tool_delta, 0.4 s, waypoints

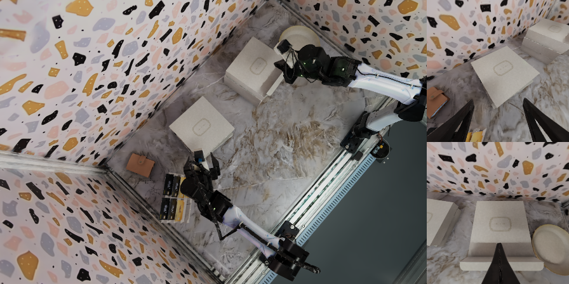R 239 923 443, -60 66 45, 60 0 80, 0. L -48 984 101, -14 55 83, 99 -1 17, 79. Camera 1164, 0 99 16, 100 0 0

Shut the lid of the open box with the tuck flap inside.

R449505535499457500500 L499499500500499499501
